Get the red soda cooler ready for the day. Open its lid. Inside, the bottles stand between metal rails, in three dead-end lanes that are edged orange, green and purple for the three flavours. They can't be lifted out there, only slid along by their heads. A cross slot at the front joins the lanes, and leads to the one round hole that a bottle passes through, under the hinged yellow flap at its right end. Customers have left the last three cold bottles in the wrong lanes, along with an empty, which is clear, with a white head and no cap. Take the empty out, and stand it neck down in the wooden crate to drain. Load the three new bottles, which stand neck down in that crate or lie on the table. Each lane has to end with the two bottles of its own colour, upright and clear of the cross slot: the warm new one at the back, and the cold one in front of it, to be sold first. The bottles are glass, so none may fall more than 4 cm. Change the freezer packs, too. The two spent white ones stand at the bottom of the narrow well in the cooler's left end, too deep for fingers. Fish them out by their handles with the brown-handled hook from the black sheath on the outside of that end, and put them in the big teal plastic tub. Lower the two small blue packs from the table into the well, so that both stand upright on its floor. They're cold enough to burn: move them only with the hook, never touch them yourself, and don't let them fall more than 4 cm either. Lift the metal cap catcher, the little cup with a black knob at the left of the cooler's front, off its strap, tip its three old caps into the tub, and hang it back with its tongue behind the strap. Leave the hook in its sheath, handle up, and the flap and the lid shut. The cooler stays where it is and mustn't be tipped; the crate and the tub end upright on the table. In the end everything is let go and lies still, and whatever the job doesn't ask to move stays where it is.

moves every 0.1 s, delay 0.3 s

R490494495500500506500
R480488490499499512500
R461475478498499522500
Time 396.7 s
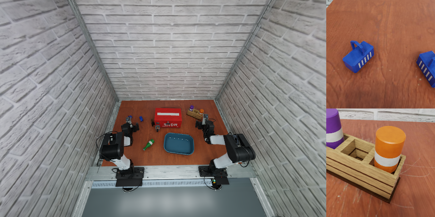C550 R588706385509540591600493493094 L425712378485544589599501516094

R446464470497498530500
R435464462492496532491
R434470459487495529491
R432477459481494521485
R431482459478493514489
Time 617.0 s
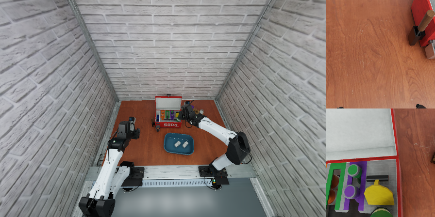C550 R537680384486567573598521500023 L447679345507571570599501489060

R492515502500501488490
R493520502500502490490
R495526502500502493490
R497530502501501497490
R498532502
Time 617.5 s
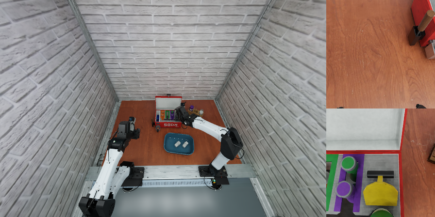C550 R533687385496569572600505500023 L447679345507571570599501489060

R497527501
R494520503503501504490
R494511503503501504490
R494506503502501504490
R495503502502500504490
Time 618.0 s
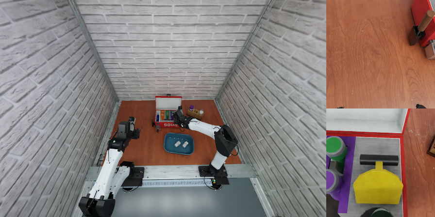C550 R533698384502571571600497500023 L447679345507571570599501489060

R495502502502500504490
R495502502502500504490
R495502502502500504490
R495502502502500504490
R495501501502500504490
R495502501501500504490
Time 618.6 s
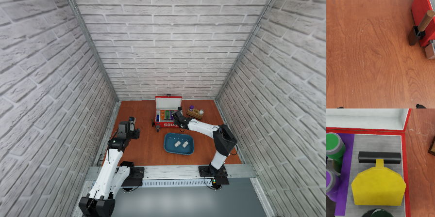C550 R533699385503570571600497499023 L447679345507571570599501489060

R496502500
R496502499
R496502498
R497502498
R497502498
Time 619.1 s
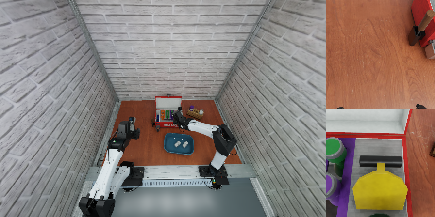C550 R533699386502568573600499499023 L447679345507571570599501489060

R497502498
R498502498
R498502498
R499502498
R499502498
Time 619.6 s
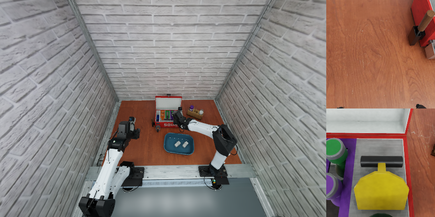C550 R532699386501568573600500498023 L447679345507571570599501489060

R499502498
R499501498
R500502499
R500501499
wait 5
R502495502
R503489504
R494488504
R485489504
R476489506
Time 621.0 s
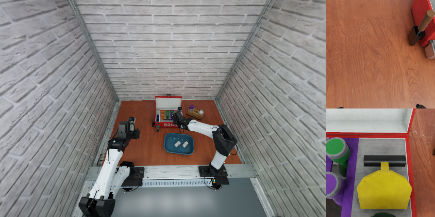C550 R532699385500569573600501499023 L447679345507571570599501489060

R469489506503501500490
R468489506503502500490
R468489506503502500490
R470489506503503500490
R471489505503503500490
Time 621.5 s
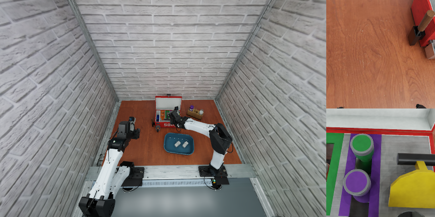C550 R524700385499571570600500501023 L447679345507571570599501489060

R475490504504503500490
R479490503504503500490
R488491503503503500490
R494490503503503500490
R498490503503502500490
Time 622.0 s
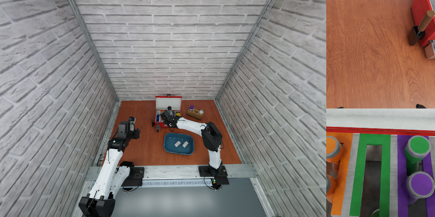C550 R510700385499571570600500501023 L447679345507571570599501489060

R499490503503502500490
R498491503503501499490
R498491503503501499490
R499491503
R499491503
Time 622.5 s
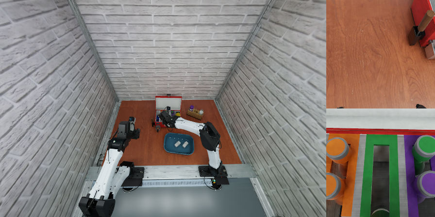C550 R509700385500571571600500500023 L447679345507571570599501489060

R499491503
R500492503
R501494503
R502496503
R502497503
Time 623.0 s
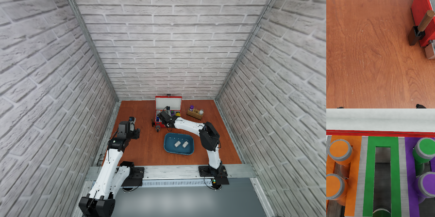C550 R508699385501570571600499499023 L447679345507571570599501489060

R502497503
R502497503
R501497503
R501497502
R501497502
R501497502
R500497502
R501498502
R500498501
R500498501
hold
